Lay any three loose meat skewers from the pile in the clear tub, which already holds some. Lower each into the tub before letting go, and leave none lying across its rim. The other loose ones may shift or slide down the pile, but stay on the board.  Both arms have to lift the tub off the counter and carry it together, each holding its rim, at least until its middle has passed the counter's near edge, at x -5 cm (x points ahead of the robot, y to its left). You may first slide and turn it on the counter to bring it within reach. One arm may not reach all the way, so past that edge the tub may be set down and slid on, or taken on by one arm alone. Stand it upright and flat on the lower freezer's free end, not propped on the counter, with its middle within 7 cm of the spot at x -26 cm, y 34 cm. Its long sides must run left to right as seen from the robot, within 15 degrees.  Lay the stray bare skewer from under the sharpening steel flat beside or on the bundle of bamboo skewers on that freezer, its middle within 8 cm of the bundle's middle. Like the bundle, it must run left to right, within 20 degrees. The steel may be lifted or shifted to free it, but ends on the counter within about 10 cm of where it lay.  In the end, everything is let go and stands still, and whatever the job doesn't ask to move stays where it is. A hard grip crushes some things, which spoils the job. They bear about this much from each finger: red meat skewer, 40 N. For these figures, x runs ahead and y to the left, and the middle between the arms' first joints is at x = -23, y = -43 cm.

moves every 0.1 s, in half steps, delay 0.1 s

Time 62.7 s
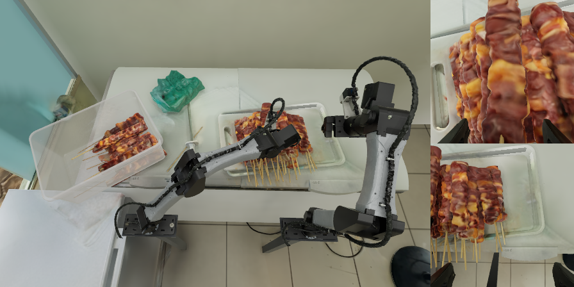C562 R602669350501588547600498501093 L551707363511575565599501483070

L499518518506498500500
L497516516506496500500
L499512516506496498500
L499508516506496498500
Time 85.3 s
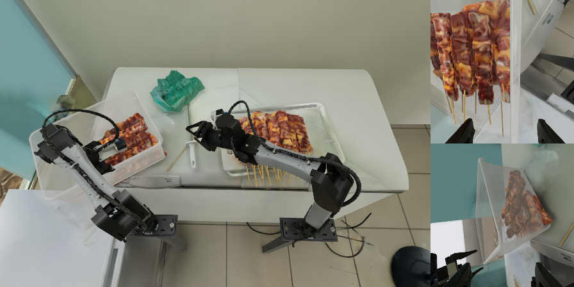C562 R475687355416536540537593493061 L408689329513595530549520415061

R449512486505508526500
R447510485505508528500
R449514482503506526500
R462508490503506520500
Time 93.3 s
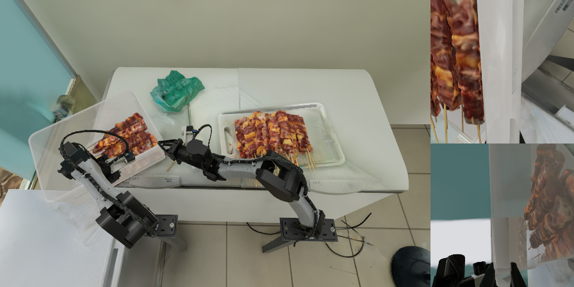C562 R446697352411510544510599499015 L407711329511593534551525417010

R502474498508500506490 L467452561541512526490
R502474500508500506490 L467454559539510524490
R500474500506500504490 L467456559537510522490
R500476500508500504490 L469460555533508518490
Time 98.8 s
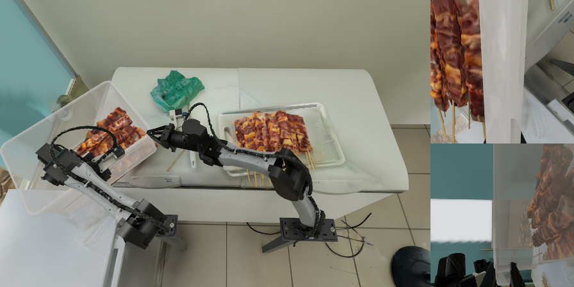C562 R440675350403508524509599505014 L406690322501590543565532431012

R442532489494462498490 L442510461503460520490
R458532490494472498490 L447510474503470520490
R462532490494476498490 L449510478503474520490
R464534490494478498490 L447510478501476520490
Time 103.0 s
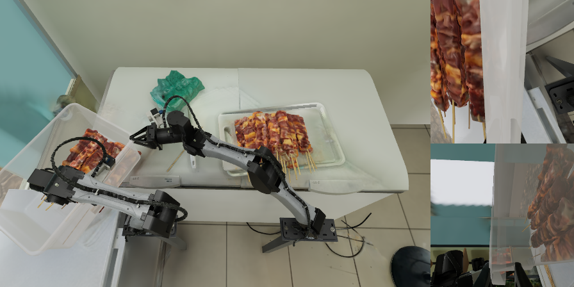C562 R426682346401508492507599508038 L402693308488592537584529454012

R500482500494500504508 L462474532521504519490
R500474500492500506500 L462472536523506519490
R500472500492500508500 L462472536523506519490
R500472500494500508500 L464472538523508519490
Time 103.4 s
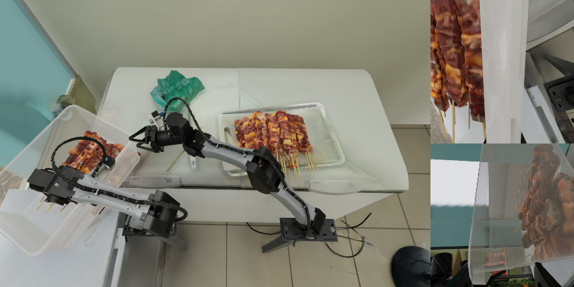C562 R426685346401511492510599508059 L402693307488593535584529454012

R500472500496500508500 L464472538523508519490
R522472507500500508500 L456474538521500521490
R541472516502500508500 L450474538517492521490
R569472521504500506500 L436472541517482523490
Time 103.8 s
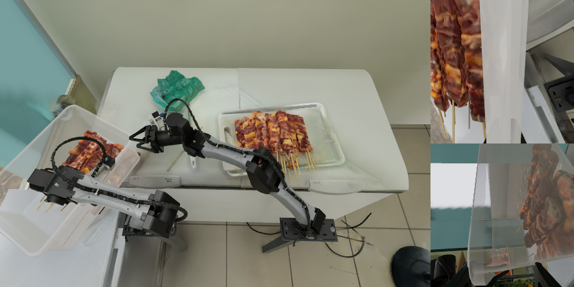C562 R426686346401510492510599504059 L402693307488593535584528454012

R593464528 L422468544519470525490
R603454533506498504500 L408464546523462529490
R601436523508504508500 L394460549524456533490
R594404496513508517500 L382458551522458537490
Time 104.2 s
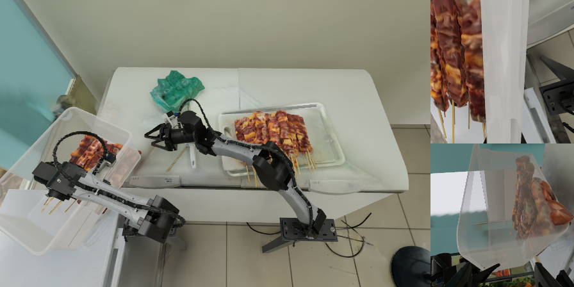C562 R439693354401516496516599498060 L403693310489594533588525460012

R589376478519510521500 L376456550520460541490
R553364470523504525500 L382458543516470541490
R547350478523504527500 L380456540514470543490
R549356484521506523500 L376454540512468545490
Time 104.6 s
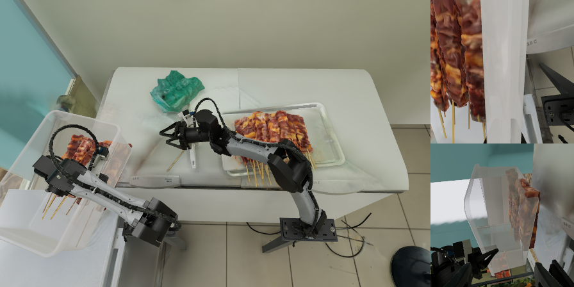C562 R451688354401516501516599497060 L400693313486593534594523476012

R559368481515508517500 L370452542512466547490
R557362485515506515500 L358448543512460549490
R543382488513504515500 L360446536510466553490
R529412487512500511500 L367444528509474556490
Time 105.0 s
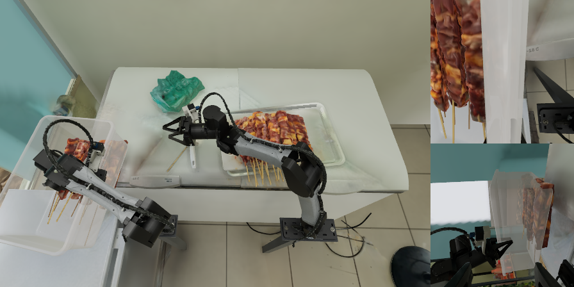C562 R457676353401512506512599500060 L398694317488594533598518487012

R523424487510498508500 L363444526507472560490
R523424485508498508500 L363444526505472560490
R523416485510498510500 L367446524503476558490
R521410485513496513500 L359446523501470558490
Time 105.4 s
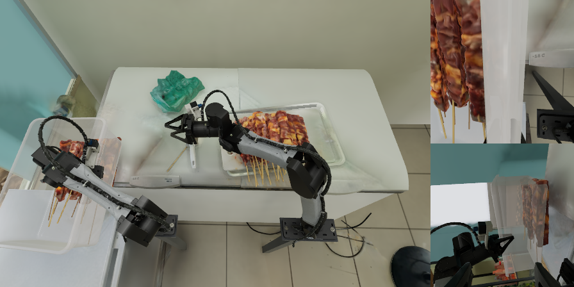C562 R459675353401514507514599498060 L396694319486593533598517496012

R517406483515496515500 L365448518501474558490
R515408483515496517500 L361446520499472560490
R515410483515496517500 L365446514499476562490
R515410481515496517500 L361446516499474562490
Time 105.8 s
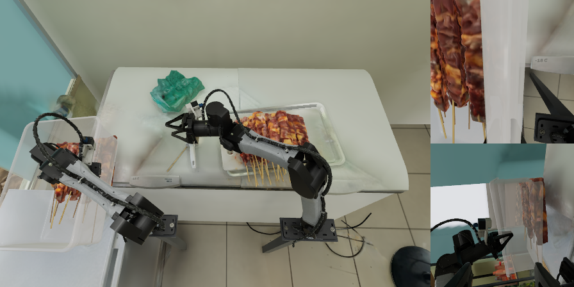C562 R459675354401515507515599497060 L393694320486594532599514502012

R515416483515496515500 L365446512499478564490
R511436486511496513500 L363444512497476564490
R504470492508498506500 L361444512495474564490
L365444510495476564490
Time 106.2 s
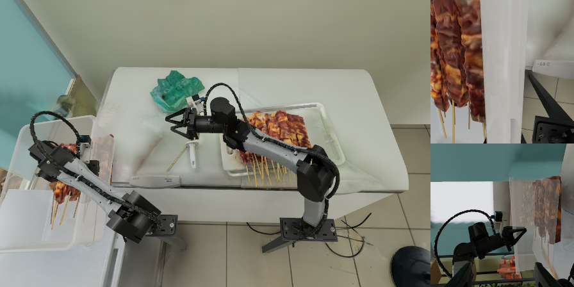C562 R461662352401507507508600504060 L392694322485594532599513507012

R496518502 L363446508495476564490
R496518502 L362448506495474564490
R496518502 L360448505493472564490
R496518502 L362448504493474564490
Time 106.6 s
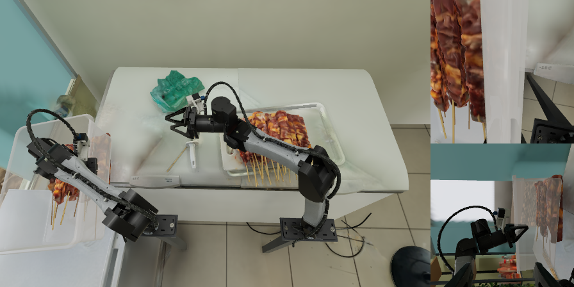C562 R461661351400507507507600505060 L390694323485594531599512512012

R496518502 L364448502491476566490
R496518502 L370446498491480566490
R496518502 L372446496491482566490
R496518502 L374446496491484566490
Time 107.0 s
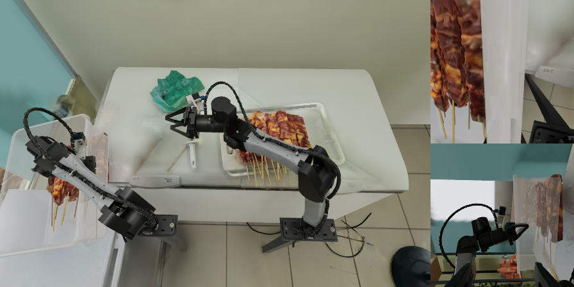C562 R461661351400506507506600505060 L388694324485594531598511516012

R496518502 L376446494491484566490
R496514502 L378448494491484566490
R498508502 L382452495491484564490
L386456495491484562490
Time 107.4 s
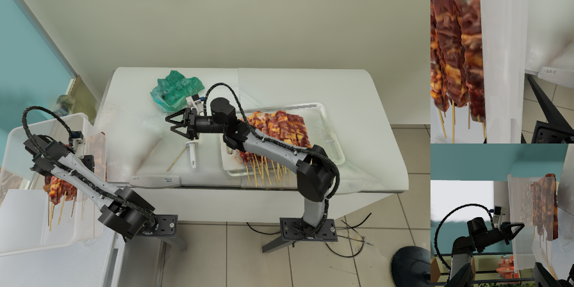C562 R461663352401508507508600504060 L387692324482594530598514516012

L390458499495486558490
L394458503497486556490
L396458507501488554490
L399458511504488552490
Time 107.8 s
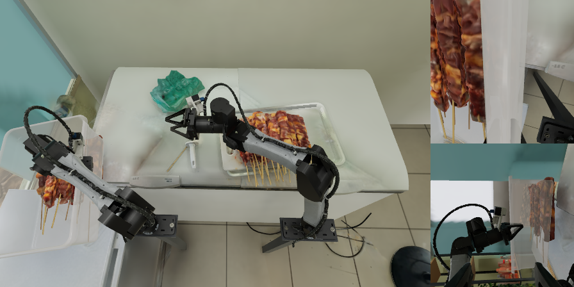C562 R461664352401508507508600504060 L385692322479594526597518515012

L401458515506488550490
L403458520508488548490
L405456522510488549490
L407456524512488547490
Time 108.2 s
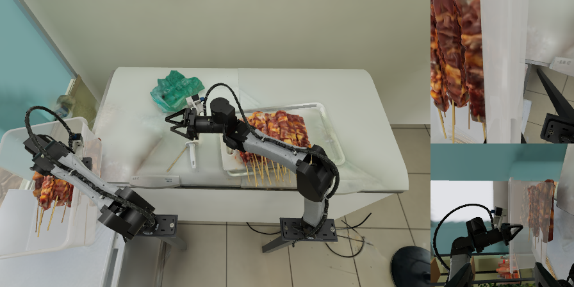C562 R461664352401508507508600504060 L384693321476595522597521515012

L411456528514490545490
L412456532516492545490
L416456536518494543490
L418456540520494541490
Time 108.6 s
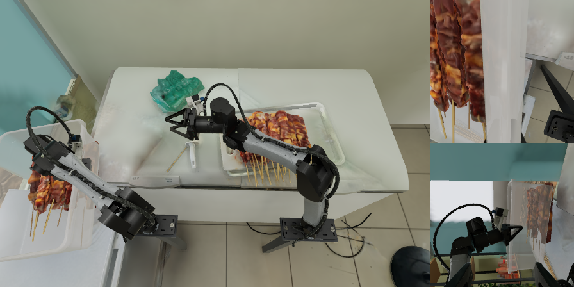C562 R461664352401508507508600504060 L383693319474595518596524515012

L420456542522496539490
L422456546524496539490
L424456546524498539490
L424456548524498539490
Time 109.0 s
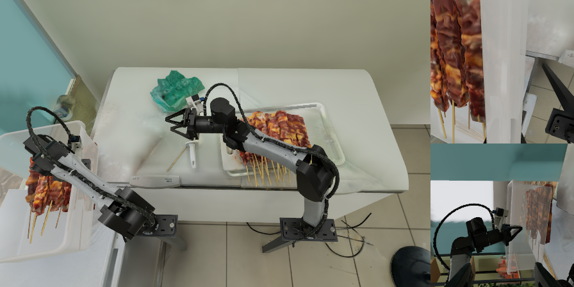C562 R461664352401508507508600504060 L382693318473595517596525516012

L424456546524498539490
L424456546524498539490
L424456546524498539490
L424456548524500539490
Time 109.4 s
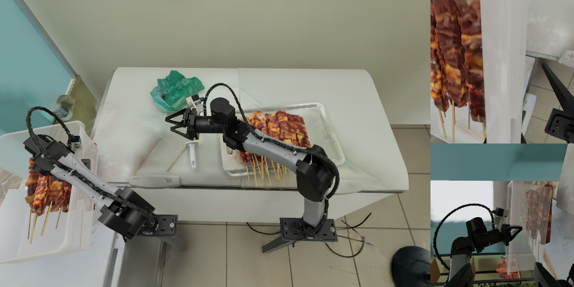C562 R461664352401508507508600504060 L382693318472595516595525517012

L424456548524500539490
L424456548524500539490
L424456548524500539490
L424456548524500539490
L407448554526492545490
L389440557528486551490
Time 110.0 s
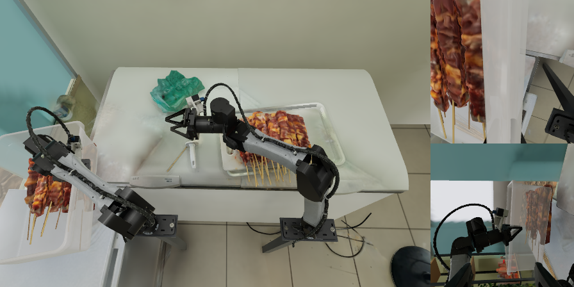C562 R461664352401508507508600504060 L382693318472595516595525517012

L374444550524470551490
L360448542520458549490
L366446540518462549490
L365446528514458549490
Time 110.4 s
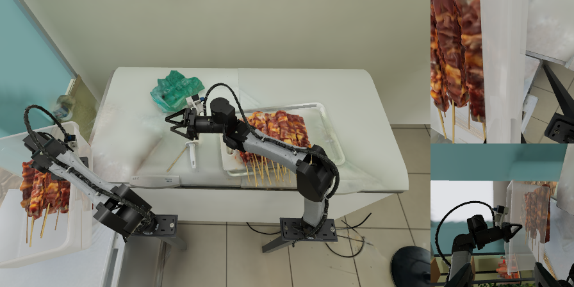C562 R461664352401508507508600504060 L378694319470595512593527526012

L365444516510452549490
L361446508506446548490
L360452497502440546490
L365458486494438546490
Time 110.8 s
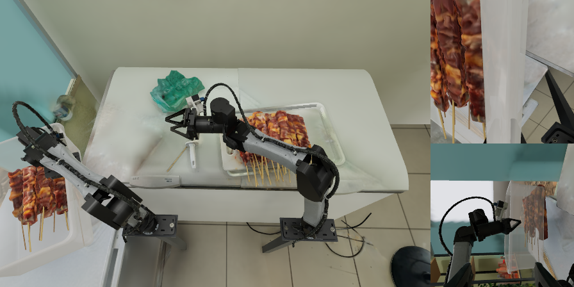C562 R461664352401508507508600504060 L371693321467594506587528540012

L369462472488436543490
L374466458482434543490
L380468444476434541490
L387472431470434539490
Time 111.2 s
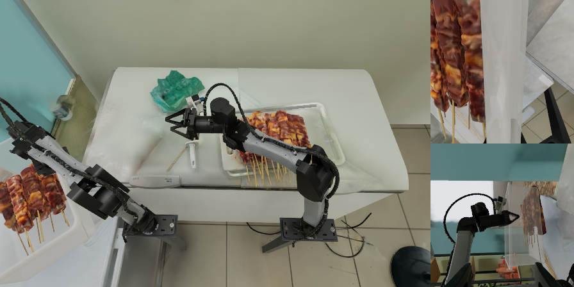C562 R461664352401508507508600504060 L361694323466594499576528559012

L396476419464434534490
L404482409457434530490
L413486400451434526490
L421494390447436524490
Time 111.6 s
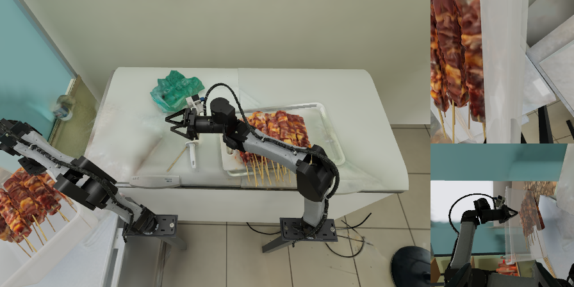C562 R461664352401508507508600504060 L349695322466594492559528575012

L429498383441438519490
L438502375437440515490
L444502367431440511490
L454508362428444509490
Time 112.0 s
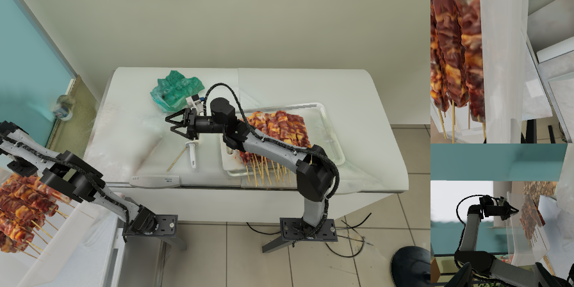C562 R461664352401508507508600504060 L338699321469594484540528588012

L465512356424446504490
L479526355420452500490
L491540353418458494490
L507538356418466492490
